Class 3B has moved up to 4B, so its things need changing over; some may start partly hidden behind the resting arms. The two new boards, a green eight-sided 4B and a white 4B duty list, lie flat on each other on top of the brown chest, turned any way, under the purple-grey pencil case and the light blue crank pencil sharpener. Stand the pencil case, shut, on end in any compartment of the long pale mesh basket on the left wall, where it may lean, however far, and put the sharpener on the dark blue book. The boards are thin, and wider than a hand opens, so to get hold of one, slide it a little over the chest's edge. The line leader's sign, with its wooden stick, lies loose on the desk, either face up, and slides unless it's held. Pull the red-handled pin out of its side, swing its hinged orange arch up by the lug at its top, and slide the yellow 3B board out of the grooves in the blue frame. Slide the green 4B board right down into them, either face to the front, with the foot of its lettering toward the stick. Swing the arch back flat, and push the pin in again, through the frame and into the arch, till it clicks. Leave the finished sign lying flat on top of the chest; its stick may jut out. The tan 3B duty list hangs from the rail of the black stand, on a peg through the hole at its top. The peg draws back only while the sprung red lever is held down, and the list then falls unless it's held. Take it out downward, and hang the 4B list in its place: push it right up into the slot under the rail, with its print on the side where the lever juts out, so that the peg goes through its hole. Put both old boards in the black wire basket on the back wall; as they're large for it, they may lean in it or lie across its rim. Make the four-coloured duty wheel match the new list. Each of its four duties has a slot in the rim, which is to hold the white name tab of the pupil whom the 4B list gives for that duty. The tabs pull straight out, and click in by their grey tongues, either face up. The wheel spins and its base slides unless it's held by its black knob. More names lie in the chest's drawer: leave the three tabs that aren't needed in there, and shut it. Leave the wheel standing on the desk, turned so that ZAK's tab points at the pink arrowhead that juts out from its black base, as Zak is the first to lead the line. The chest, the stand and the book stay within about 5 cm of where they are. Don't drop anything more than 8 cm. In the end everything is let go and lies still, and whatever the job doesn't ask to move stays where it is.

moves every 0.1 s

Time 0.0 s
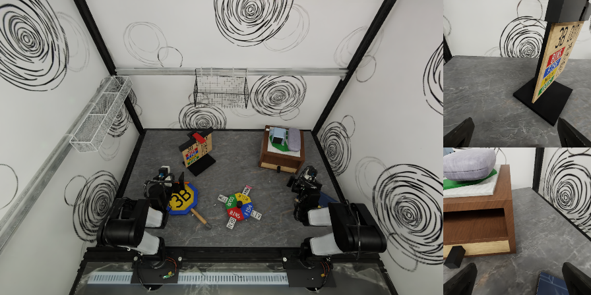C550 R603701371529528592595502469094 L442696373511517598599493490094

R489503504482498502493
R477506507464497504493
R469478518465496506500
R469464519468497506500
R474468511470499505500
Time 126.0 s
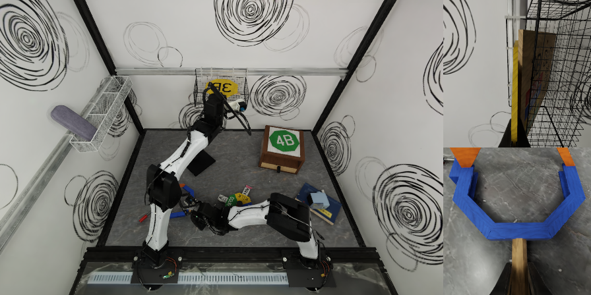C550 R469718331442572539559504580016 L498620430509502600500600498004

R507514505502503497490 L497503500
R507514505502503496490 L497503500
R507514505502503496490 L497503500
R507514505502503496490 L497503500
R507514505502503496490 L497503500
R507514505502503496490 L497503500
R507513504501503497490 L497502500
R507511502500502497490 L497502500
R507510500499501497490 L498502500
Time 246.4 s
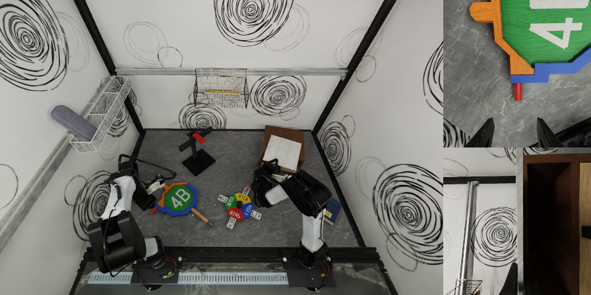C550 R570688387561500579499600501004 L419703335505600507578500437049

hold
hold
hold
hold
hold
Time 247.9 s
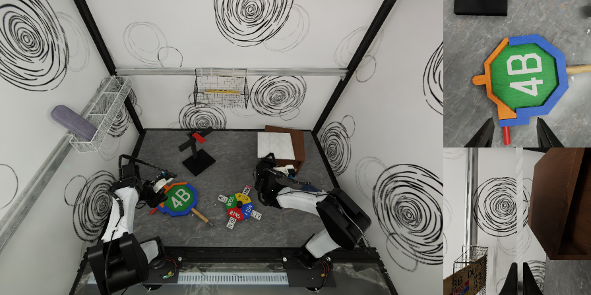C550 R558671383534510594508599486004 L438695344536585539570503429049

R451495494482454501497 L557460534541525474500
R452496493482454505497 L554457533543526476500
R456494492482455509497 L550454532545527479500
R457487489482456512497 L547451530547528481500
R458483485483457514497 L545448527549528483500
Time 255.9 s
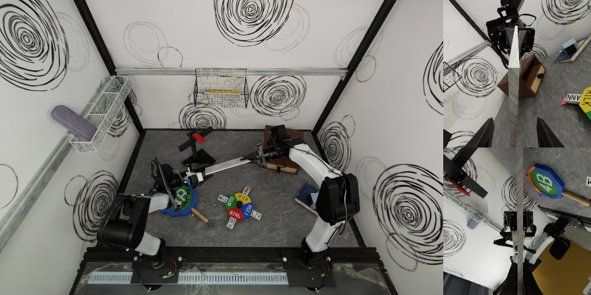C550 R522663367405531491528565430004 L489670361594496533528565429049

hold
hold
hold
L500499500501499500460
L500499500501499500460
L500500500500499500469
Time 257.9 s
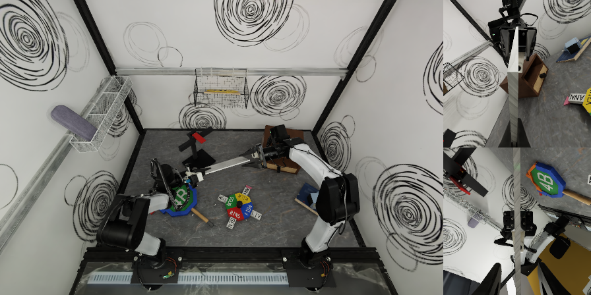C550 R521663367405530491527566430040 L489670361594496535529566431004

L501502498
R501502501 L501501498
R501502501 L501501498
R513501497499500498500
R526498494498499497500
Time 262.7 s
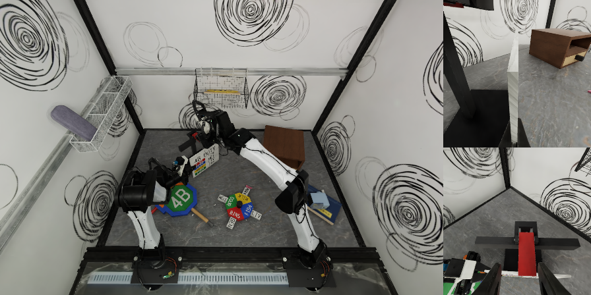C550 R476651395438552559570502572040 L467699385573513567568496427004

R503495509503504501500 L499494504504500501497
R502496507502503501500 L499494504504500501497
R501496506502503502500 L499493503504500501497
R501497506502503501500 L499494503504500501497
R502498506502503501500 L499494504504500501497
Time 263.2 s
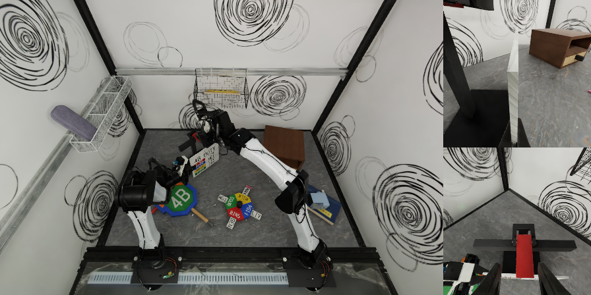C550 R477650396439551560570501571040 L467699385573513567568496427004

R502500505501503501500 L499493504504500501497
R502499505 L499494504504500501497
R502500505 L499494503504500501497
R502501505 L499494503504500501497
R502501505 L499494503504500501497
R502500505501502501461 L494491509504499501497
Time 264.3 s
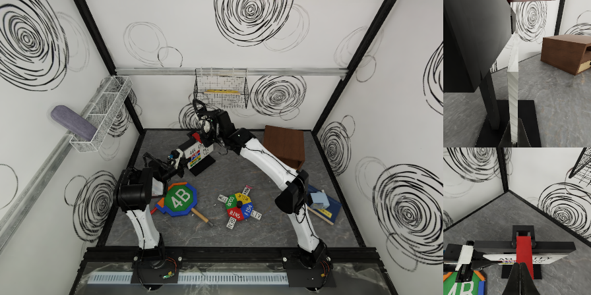C550 R476649396438550561571501571000 L460693393570508571571504430004

R501513507501502501500 L492511506495503499497
R499525511502502502500 L491511507495502499497
R500536511 L493510504495501499497
R502529508502502502500 L494510503494500499497
R502509506505502504500 L494510502494499498497
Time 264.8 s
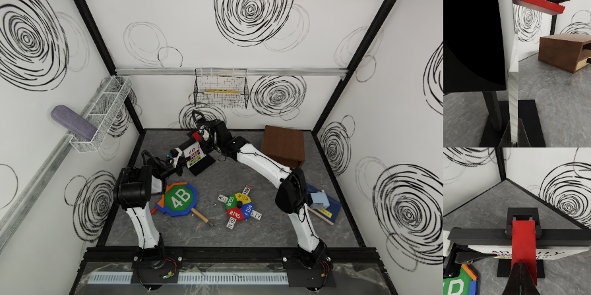C550 R475665398440553560571501570000 L459693395573508568568505427004

R503503504505502504500 L495510501494499498497
R504510503503502503500 L495509501494498498497
R504523502 L495509501494498498497
R505531501498502498500 L495509501494498498497
R506531501497502497500 L495509501494498498497
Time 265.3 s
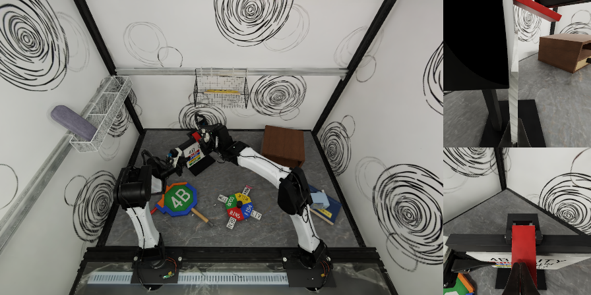C550 R474666400437545563571501570000 L459693395573508568568505426004

R507530500497502497500 L495509501494498498497
R507533499496502496500 L495509501494498498497
R507536498495502495500 L496508501495499499497
R508539498494502494500 L498506500496499499497
R508542498493502493500 L502502499
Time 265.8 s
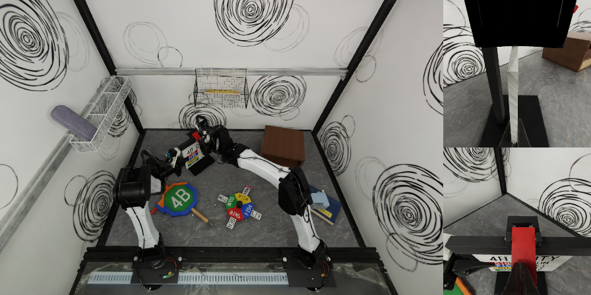C550 R474666400435541565571501570000 L457696396571510570570500429004

R509545497492502492500 L504500498
R509546497491502492500 L504500498
R509546497491502491500 L504499498
R509546496490502491500 L505499497
R509546496490502491500 L505499497
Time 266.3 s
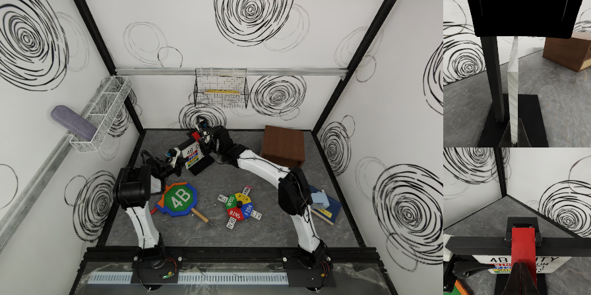C550 R473666400435539565571501570000 L457696396570511570571499429004

R510546496490502491500 L505499497
R510546496490502491500 L505499497501503500497
R509546496490502491500 L505499497501503500497
R510546496490502491500 L505499497
R510546496490502491500 L505499497
R510546496490502491500 L505498497
R510546496490502490500 L504499498
R510546496490502490500 L504499498
R510546496490502490500 L503499498
R510546496490501490500 L504498498
R510546496490502490500 L503498498
R510546496490502490500 L503498498
R510546496490502490500 L503498498
R510546496490502490500 L504498498
R510546496490502490500 L504498498
R510546496490502490500 L503498498
R510546496490502490500 L502498499
R510547496490502490500 L502498499
R510546496490502490500 L502498499
R510546496490502490500 L502498499
R510546496490502491500 L502498499
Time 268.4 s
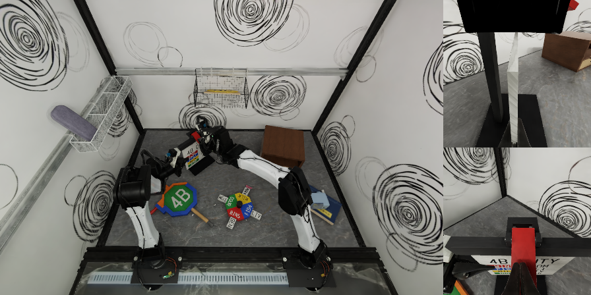C550 R473666400435539565571501570000 L457696396571511570570499429004

R510546496490502490500 L501498499
R510546496490502490500 L501498500
R510546496490502490500
R510546496490502490500
R510546496490502490500
R510546496490502490500
R510546496490502490500 L499500498498500501497
R510546496490502490500 L498500496496500502497
R510546496490502490500 L497497496496500504497
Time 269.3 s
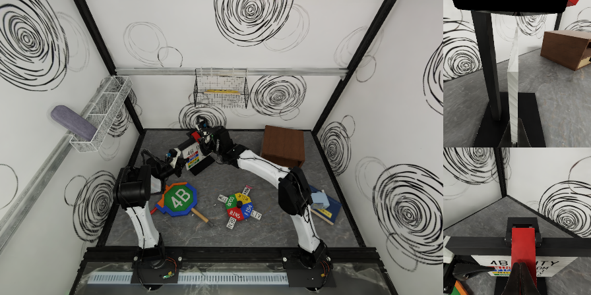C550 R473666400435539565571501570000 L457697395572513569569497428004

R510546496490502490500 L497490496498500505497
R510546496490502490500 L497486497500500504497
R510546496490501490500 L498486498500500503497
R509546496490501490500 L498487498
R509546495490501490500 L498486498
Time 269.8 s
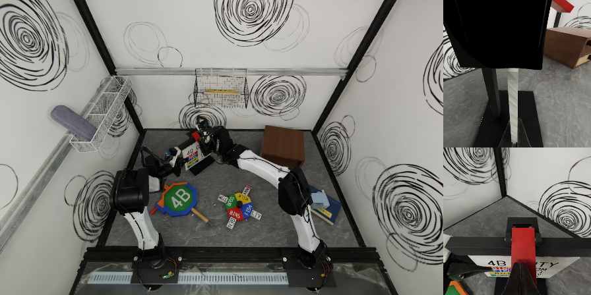C550 R473666401435539565571501570000 L457695394572517568569497428004

R510546496490501490500 L498484499
R510545496490501490500 L498482500
R510546496490501490500 L499483500
R509546495490501490500 L499483500
R509546495490501490500 L500483500504500500497
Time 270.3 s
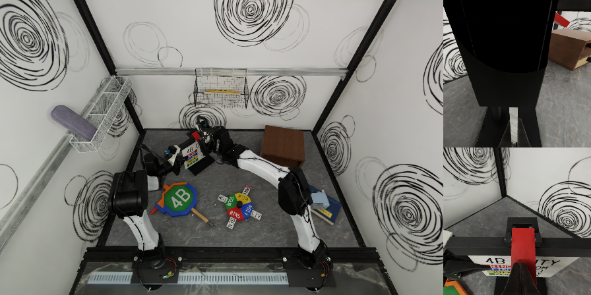C550 R473666401435538565571501570000 L457692394571517568569498428004

R509546495490501490500 L501483501505500499497
R510546495490501490500 L502484501505500498497
R510546495490501490500 L502483501506500498497
R509546495490501490500 L502485501505500497497
R510546495489501490500 L502484502507500496497
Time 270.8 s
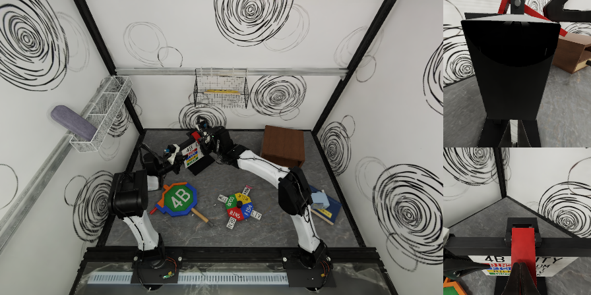C550 R473666401435538566571501570000 L457690395572515568569497428004

R509546495489501490500 L502484502507500497497
R509546495489501490500 L501484502508499498497
R509546495489501490500 L501483502507499499497
R509545495489501490500 L501483502507499500497
R509545495489501490500 L500484502508499500497
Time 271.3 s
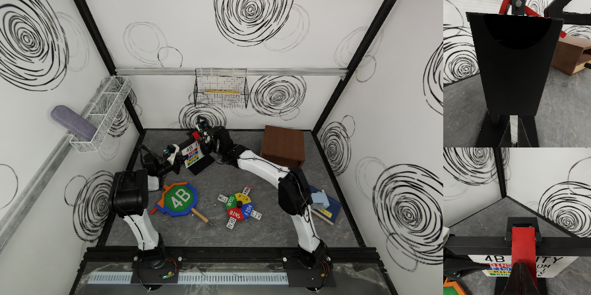C550 R474666401435538566571501570000 L457690395572513568569495428004

R509545495490501490500 L500484502508499500497
R509545495490501490500 L500484502508499500497
R509545495489501490500 L500484502507499500497
R509544494489501490500 L501485502507499500497
R509544494489501490500 L501492500503499500497
R509544495490501490500 L501492500503499500497
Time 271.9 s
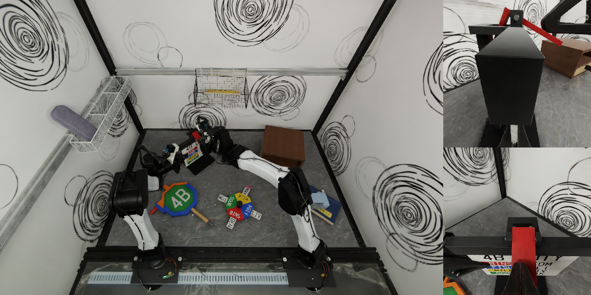C550 R474666401435538566571501570000 L457688395572510568569497428004

R509544495490501490500 L500492500503499501497
R509543495490501490500 L500492500503499501497
R509544494489501490500 L500492500503499501497
R509545494489501490500 L500492500503499501497
R509544494489501490500 L500492500503499501497
R509544495489501490500 L500492500503499501497
R509544494489501490500 L500493500503499501497
R509544494489501490500 L500493500503499500497
R509543495490501490500 L500493500503500500497
R509543495490501490500 L500493500503500500497
R509543495490501490500 L500493500503500501497
R509544495489501490500 L500493500503500501497
R509544495489501490500 L500493500503500500497
R509544494489501490500 L500493500503500500497
R510532493489501489500 L500493500503500500497
R512520491488501488500 L500493500503500501497
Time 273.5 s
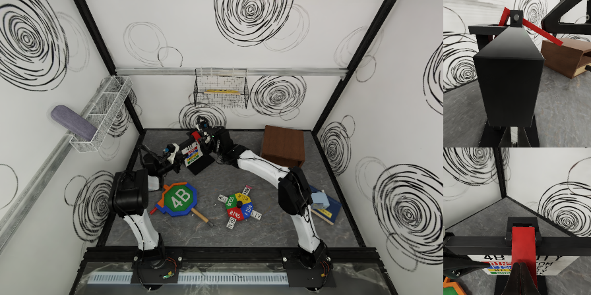C550 R474666401435539565571501570000 L457688395572510569569497428004

R513507490487501488500 L500493500503500501497
R512495491489501489500 L500493500503500500497
R512479492493501493500 L500493500503500500497
R512471492495501495500 L500493500503500500497
R520466487497503497500 L500493500503500501497
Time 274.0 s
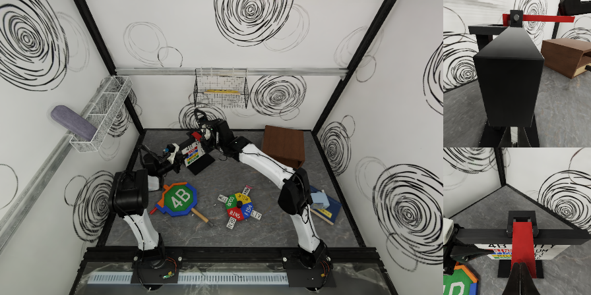C550 R477661398440552561571501570000 L457688395572510569569497428004

R528452484500505500500 L500493500503500501497
R545465487504513503500 L500493500503500500497
R560469492508521506500 L500493500503500500497
R569480495510525508500 L500496500
R565482503512527511500 L499500500503500501497
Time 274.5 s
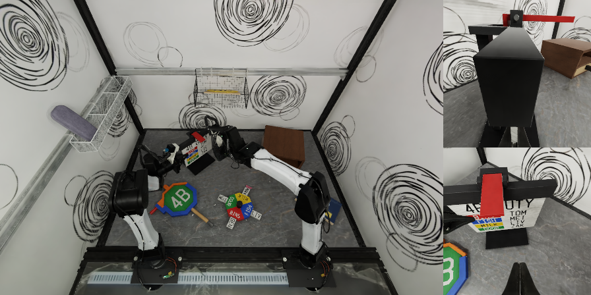C550 R496669390455562565581497558000 L457688395572510569569497428004

R562485505513526511500 L499503500
R560486505514525512500 L499506499502500501497
R559485505515525512500 L499510499
R559484505516524512500 L499513499501500502497
R558484506516524512500 L499512499
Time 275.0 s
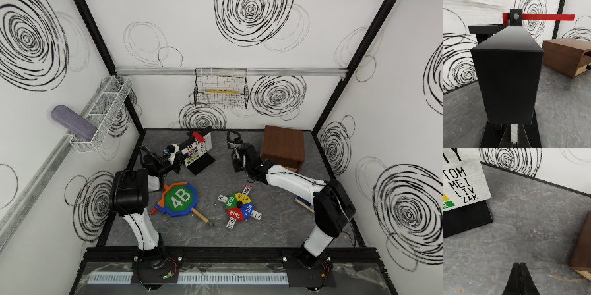C550 R522684387477561576594494534000 L457688396572510569569499428004

R558485506517524512500 L499511498
R559487506517523511500 L499511498
R559489506517523511500 L500511498
R559489506518523511500 L500511498
R558489507519522511500 L500511498
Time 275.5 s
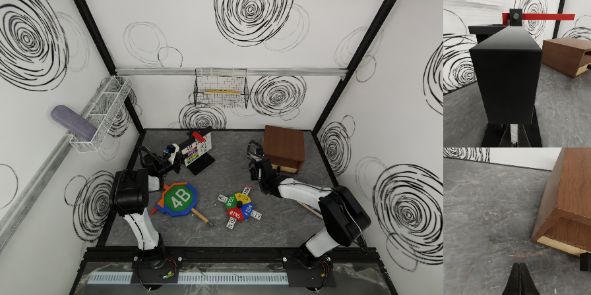C550 R548698383498559581599492508000 L457688396572510569570500428004

R558489504520522510500 L500511498
R558488503521521510500 L500511498
R558493498519520509500 L500511498
R559498495518520507500 L500510497
R538486501517514507500 L500510497
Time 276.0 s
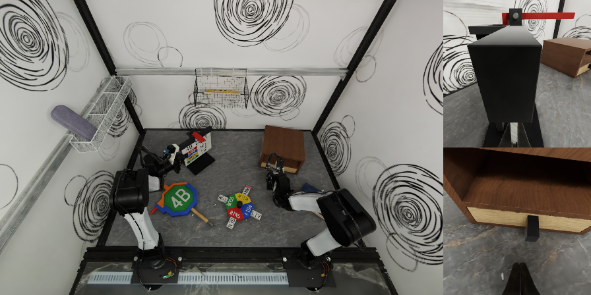C550 R574712376518556581598492483000 L457688396571509569570501428004

R516474509517509507500 L500510497
R500466516517504507500 L500510497
R497468515515503506500 L500510497
R498472512512503505500 L500510497
R498474510511503504500 L500510497
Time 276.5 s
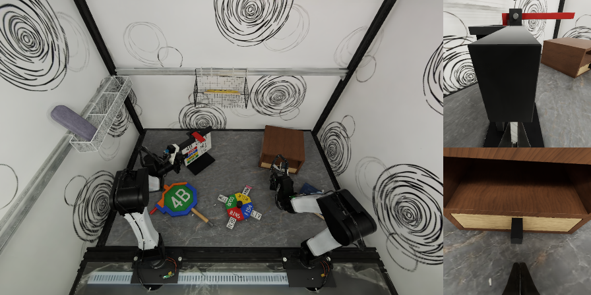C550 R577710377520552583598495479000 L457688396571509570570502428004

R498475510511503504500 L501510497
R498475510511503504500 L501509497
R499475510511503504500 L502509497497501500497
R498475510510502504500 L501509497496501500497
R498475510510502504500 L501509497496501499497
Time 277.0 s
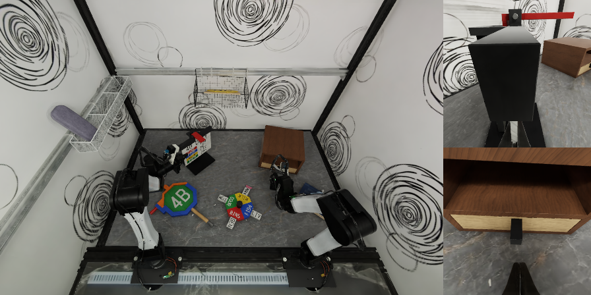C550 R577710377521551583598495479000 L457688396571508570570503428004

R498475510510502504500 L501509497496500499497
R498476510510502504500 L502509497496501499497
R497476510510502504500 L501509497496501499497
R497476510510502504500 L501509497495501499497
R497476510510502504500 L501509497495501499497
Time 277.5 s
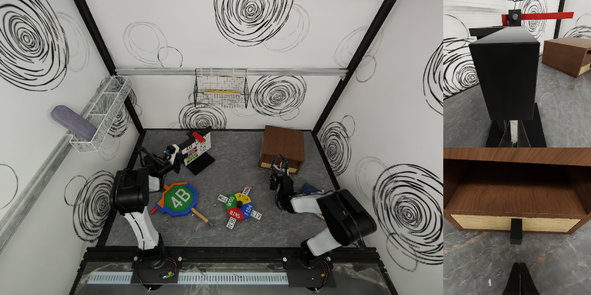C550 R577710377521551583598495479000 L456688396571508570570504429004

R498476510510502504500 L502509497495501499497
R498475510510502504500 L502509497495501499497
R498477509510502504500 L502510497495501499497
R498477509509502504500 L501510497495501499497
R498478508509502504500 L501509497495501499497
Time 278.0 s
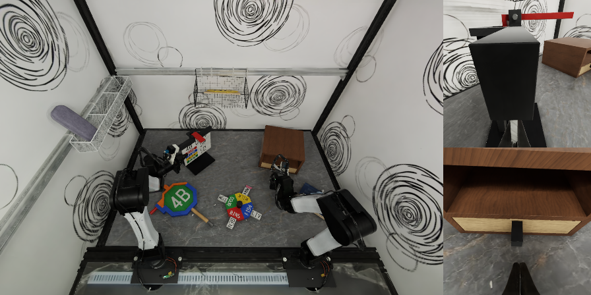C550 R577710377520550584598496479000 L456688396571508570570504429004

R498479508508502503500 L501509497495501499497
R498479508508502503500 L502509497495501499497
R499478508508502503500 L502509497495501499497
R499479508508502503500 L502509497495501499497
R499479508508502503500 L501509497495501499497
R498479508508502503500 L501509497495501499497
R498479508508502503500 L501509497495501499497
R498479508508502503500 L502509497495501499497
R498479508508502503500 L502509497495501499497
R498479508508502503500 L502509497495501499497
R498479508508501503500 L501509497495501499497
R497480508508501503500 L501509497495501499497
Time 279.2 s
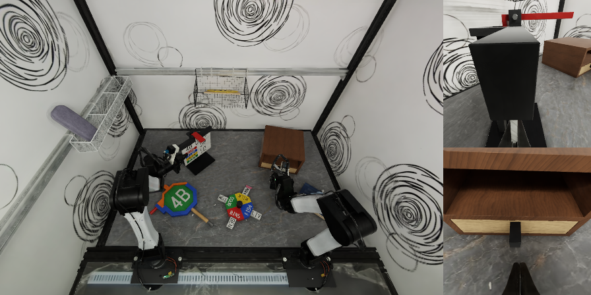C550 R577709378521549584597496477000 L456688396571508570570504429004

R497480508508501503500 L501509497495501499497
R497481507507501503500 L502509497495501499497
R498482507507501503500 L502509497495501499497
R497482507507500503500 L502509497495501499497
R497483507506500502500 L501509497495501499497
R497483507506500502500 L501509497495501499497
R498483506506500502500 L501509497495501499497
R498483506506500502500 L502509497495501499497
R497483506506500502500 L502509497495501499497
R497484506506500502500 L502509497495501499497
R497484506506500502500 L501509497495501499497
R498484506506501502500 L501509497495501499497
R498484506506500502500 L501509497495501499497
R498484506506500502500 L502509497495501499497
R497484506506500502500 L502509497495501499497
R497484506506500502500 L502509497495501499497
R498484506506500502500 L501509497495501499497
R497484506506500502500 L501509497495501499497
R497484506506500502500 L501509497495501499497
R498484506506500502500 L502509497495501499497
R498484506506500502500 L502509497495501499497
R498484506506500502500 L502509497495501499497
R497484506506500502500 L501509497495501499497
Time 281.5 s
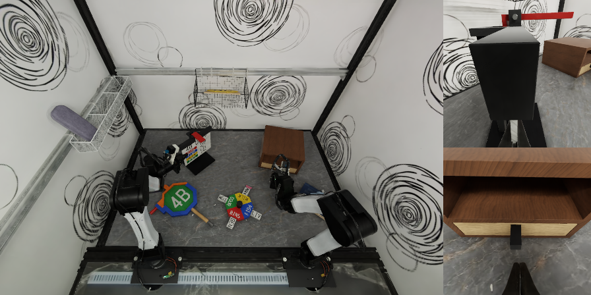C550 R577708378521548585597498477000 L456688396571508570570504429004

R497484506506500502500 L501509497495501499497
R498486506505500502500 L501509497495501499497
R498488505504500502500 L502509497495501499497
R498488505504500502500 L502509497495501499497
R497489505504500502500 L502509497495501499497
R498489505504500502500 L501509497495501499497
R498489505504500502500 L501509497495501499497
R498489505504500501500 L501509497495501499497
R497489505504500502500 L502509497495501499497
R497489505504500502500 L502509497495501499497
R498489505504500502500 L502509497495501499497
R498489505504500501500 L501509497495501499497
R498489505504500502500 L501509497495501499497
R498489505504500501500 L501509497495501499497
R498489505504500501500 L502509497495501499497
R498489505504500502500 L502509497495501499497
R498489505504500502500 L502509497495501499497
R498489505504500501500 L501509497495501499497
R497489505504500501500 L501509497495501499497
R498489505504500501500 L501509497495501499497
R498489505504500502500 L502509497495501499497
R498489505504500502500 L502509497495501499497
R498489505504500501540 L498503495498500500540
R498489505504500501540 L494496494500500500540
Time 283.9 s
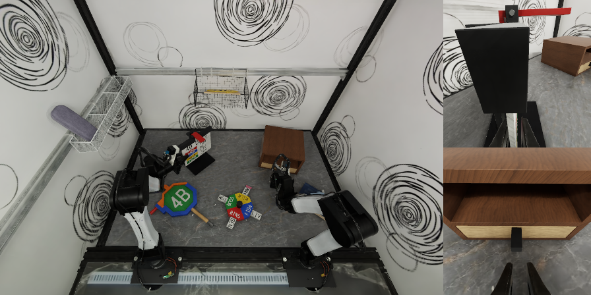C550 R577707378521547586597498477027 L457690394572509569569503428029

R498496510505500502526 L485493487500500500534
R499503516506500502500 L475484484503499500508
R500513519504500502500 L478487471493497498500
R502520520502500501500 L488489461484496496500
R501512523503499501500 L510497456471493497500
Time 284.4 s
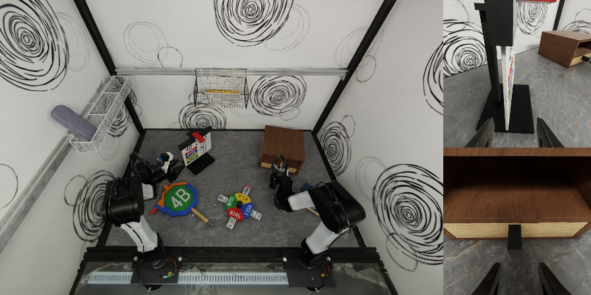C550 R578714381523548585597498475040 L451692383570517569571494430049

R499504525505498502500 L523507457461490499500
R498500526505498502500 L534517463455488502500
R499500526505497501500 L537526468452486505500
R498500519503497501500 L536528471450483509500
R497499511502497500500 L533520475452482513500
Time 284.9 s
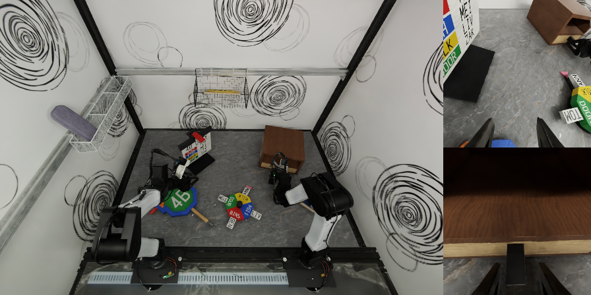C550 R580716389523546586597500475040 L470698366567553553573467441049

R496497506502497500500 L533507476457480517500
R496497505502497500500 L533500474460480520500
R496497505 L535496470463479523500
R496499505 L534496468465477525500
R497499504 L533493465469476527500
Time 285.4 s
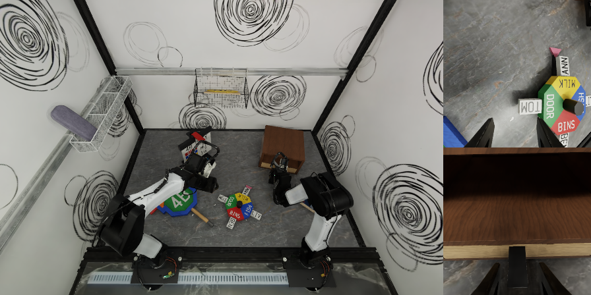C550 R579716389522545587597500475040 L494698354546586524585465461049

R497499504 L531490464473474529500
R497500504 L530489464477471530500
R497499504 L528490463479468531500
R497499504 L534494469484469528500
R497500504 L541496476487471525500
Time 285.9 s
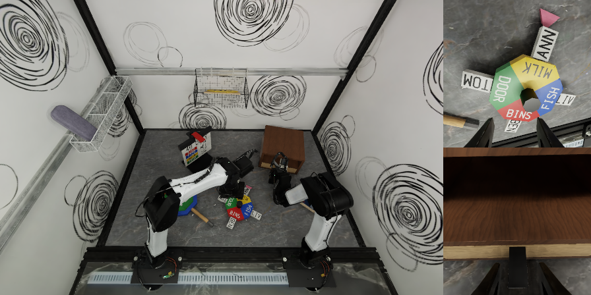C550 R579716389522545587597500475040 L518697340514599502598487485049

R497500504 L522495486494476518500
R497500504 L500492494498481512500
R497500504 L481487497501486509500
R497500504 L483484506503488506500
R498499503 L488483508505491504500
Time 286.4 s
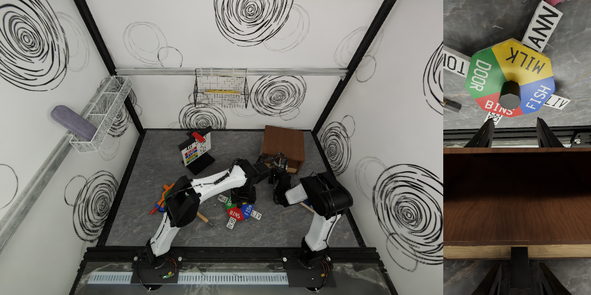C550 R579716390521545587597500477040 L523700335502600495600498496049

R499499503 L491483508505492502500
R499499502 L492484509506493502500
L493484509506493502500
L493484509506493502500
L493484509506493501500
L493484509506493501500
L493484509506493501500
L493484509506493501500
L493484509506493501500
L493484509506494501500
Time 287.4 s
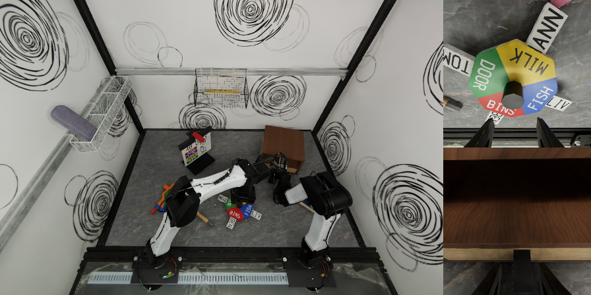C550 R578716390520544587597501477040 L522700335500600496600500499049

L494484508505495501500
L496485506504496500500
L497486504503497499500
L497487503503498499500
L497488503503498499500
L498488503503498499500
L498488502503498499500
L498488502503498499500
L498488502502498499500
L498488502502498499500
R500500500500500500495 L498488502502498499500
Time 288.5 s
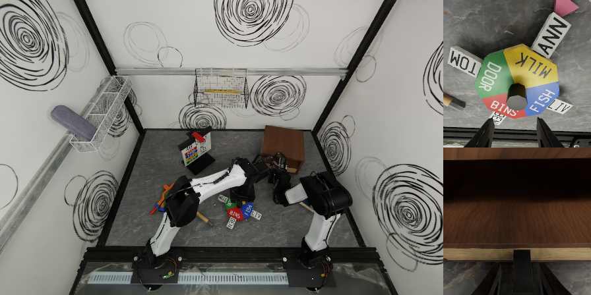C550 R578716390520544587597501477040 L522699336499600497600501502049

R500500500500500500495 L498488502503498499500
R500500500500500500494 L499488502503498499500
R500500500500500500494 L499488503502499499500
R500500500500500500494 L499490502
R500500500500500500494 L499491502
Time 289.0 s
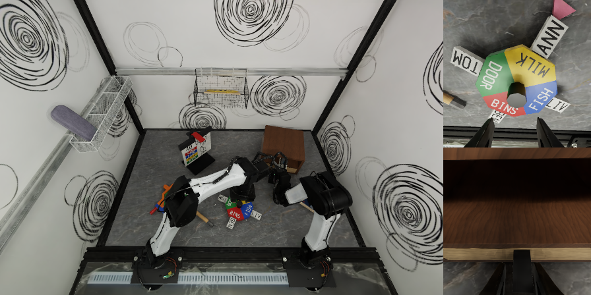C550 R578716390520544587597501477029 L522698337499600498600501502049

R500500500500500500494 L498493501
R500500500500500500494 L498493501
R500500500500500500494 L499494502
R500500500500500500494 L499494502
R500500500500500500494 L499493502
